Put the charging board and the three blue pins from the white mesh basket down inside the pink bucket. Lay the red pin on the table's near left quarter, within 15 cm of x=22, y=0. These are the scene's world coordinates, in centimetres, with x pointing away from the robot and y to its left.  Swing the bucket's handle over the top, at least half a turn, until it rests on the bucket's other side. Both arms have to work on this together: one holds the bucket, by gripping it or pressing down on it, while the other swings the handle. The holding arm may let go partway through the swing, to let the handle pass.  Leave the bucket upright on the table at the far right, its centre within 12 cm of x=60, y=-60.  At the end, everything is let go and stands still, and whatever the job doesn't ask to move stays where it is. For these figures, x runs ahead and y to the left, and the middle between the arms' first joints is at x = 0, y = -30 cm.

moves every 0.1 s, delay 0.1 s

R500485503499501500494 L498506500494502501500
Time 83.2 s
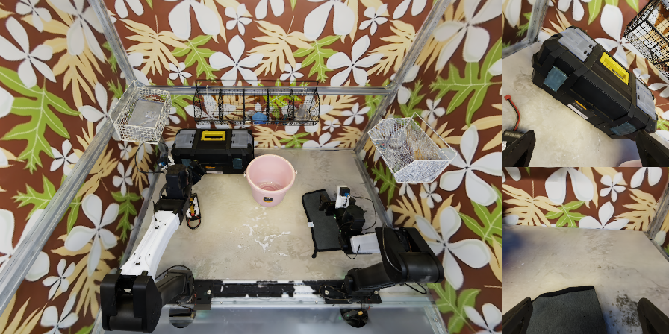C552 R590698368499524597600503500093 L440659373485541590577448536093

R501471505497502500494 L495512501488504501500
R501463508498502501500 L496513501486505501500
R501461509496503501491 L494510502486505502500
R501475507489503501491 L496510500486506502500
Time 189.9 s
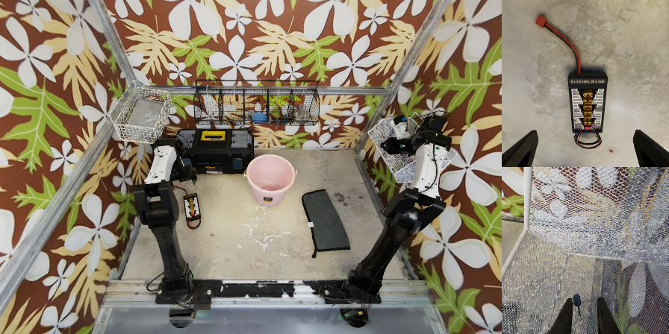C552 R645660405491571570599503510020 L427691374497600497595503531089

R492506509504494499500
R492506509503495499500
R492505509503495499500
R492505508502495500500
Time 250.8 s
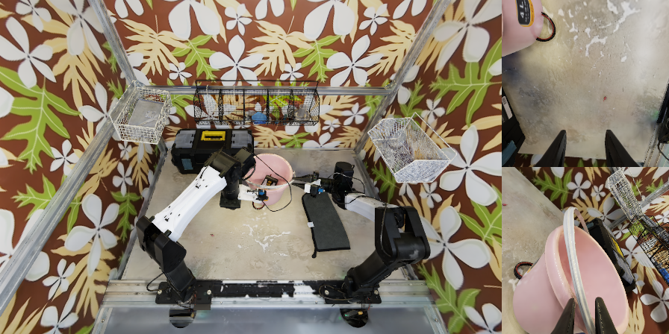C552 R541674371404513526508426567014 L480665335500599513497513401036

R501510497544508488500 L474481511513472487500
R501509500542509488500 L474481512513472487500
R501509502541509488500 L475482513513473487500
R501510504538509487500 L475483513513473488500
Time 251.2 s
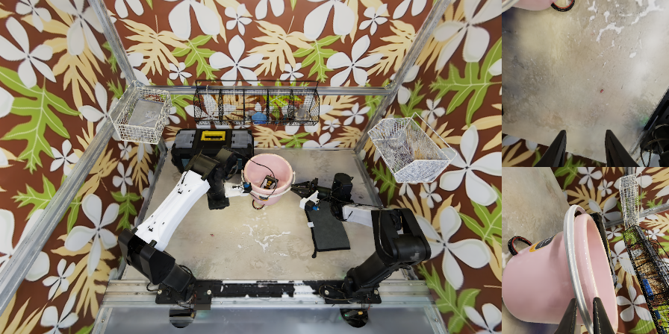C552 R541679369407512535502407537012 L470664335501598518526517405036

R502513506535510487500 L475483513513473488500
R503515507531510487500 L475482512514473488500
R503515507529510488500 L474482513514473488500
R503512508526510489507 L474482512514474488500
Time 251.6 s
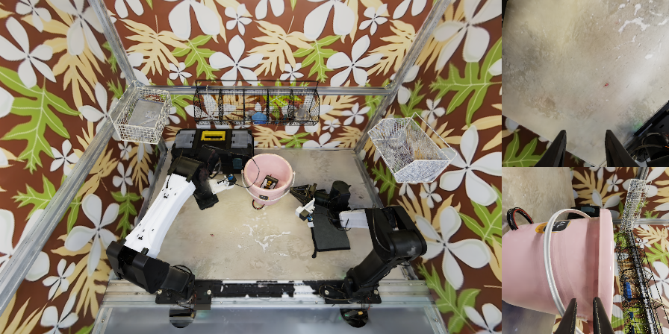C552 R541683369411511544493401510012 L459664336499598521552519417036

R503510508524509490507 L474482513514474488500
R504507508520508492510 L475483513514474489500
R504505507516507493506 L475482514515474490500
R504503505512506495505 L474482514515474490500
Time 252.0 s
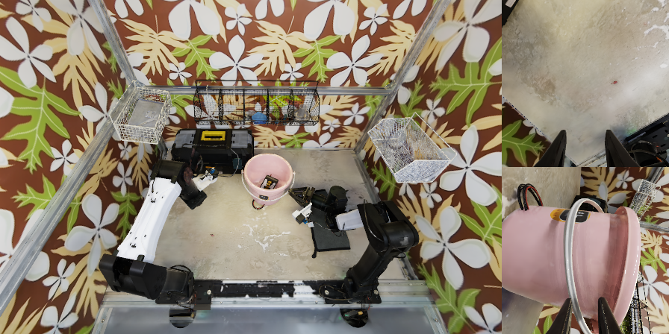C552 R541686370414509550485401493022 L449664337498597524574518435036

R502501504509504497500 L473482515515474491500
R502502502506503498500 L472482515516474491500
R502502501504503498500 L472482515516475492500
R502501501504503498500 L472481515516475492500
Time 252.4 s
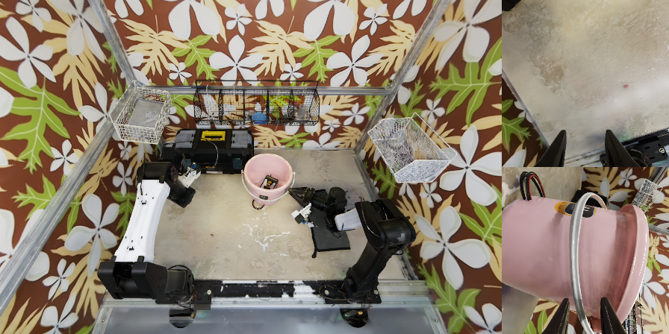C552 R541687371415508552483402488026 L439664339495596526590516459036

R502501501504503498500 L471480516516475493500
R502500501503503499500 L471480516516474493500
R501501500502502499500 L470480517516474494500
L469481518516474494500
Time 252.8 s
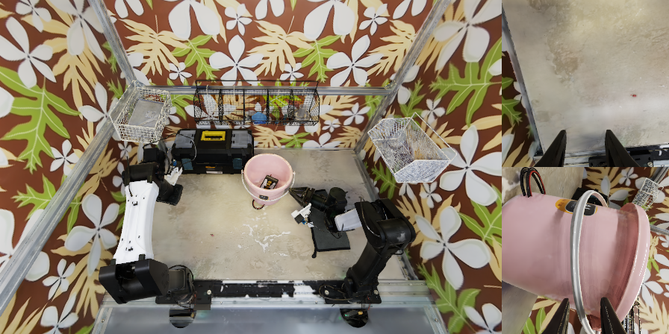C552 R542686371416508553482403486026 L429663340493596528598512486036

L468481519515474495500
L467480520516474496500
L466478521516474496500
L477476520516482498500
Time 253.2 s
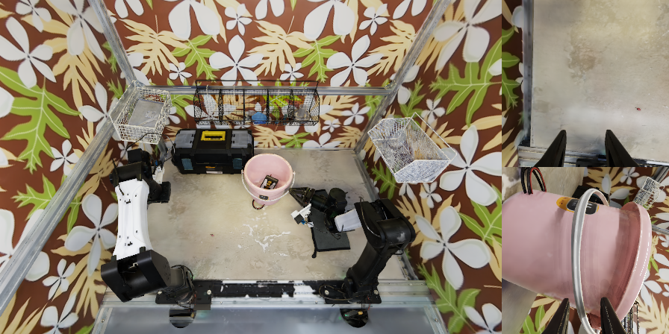C552 R542686371416508554481403485026 L419664341490596527599506514036

L487476519515490500500
L496477517514496502500
L498477516514498503500
L497477516514499503500
